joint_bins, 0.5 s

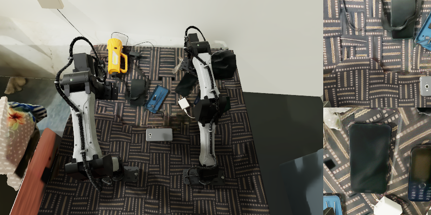R joints 11 134 148 -88 12 38, 489 -147 209, 31 -15 -94, -47 -88 -2, 86. L joints 13 77 98 -84 7 11, 274 250 312, 46 -2 -89, 0 -100 2, 94. Camera -132 13 932, 49 0 -87, 4 -100 2

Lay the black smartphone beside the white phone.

124 152 122 151 114 130 254 128 128 128 128 128 128 255
